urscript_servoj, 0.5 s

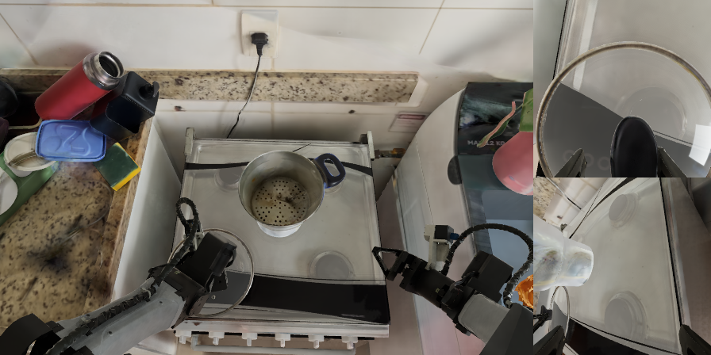R joints -36 87 20 -1 -55 -6, 263 -251 20, 66 53 -53, 0 -71 -71, 93. L joints -31 81 26 -15 -18 -39, 236 149 -12, 43 10 -90, 20 -98 -1, 59. Camera 35 -4 779, 48 2 -88, 3 -100 -1
servoj([-0.6300, 1.5192, 0.3574, -0.0134, -0.9545, -0.1076]) # right
rq_move(0) # right
servoj([-0.5345, 1.4100, 0.4469, -0.2690, -0.3129, -0.6869]) # left
rq_move(94) # left

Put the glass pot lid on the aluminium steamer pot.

servoj([-0.5274, 1.4408, 0.4395, -0.1894, -0.2856, -0.6479]) # left
rq_move(115) # left
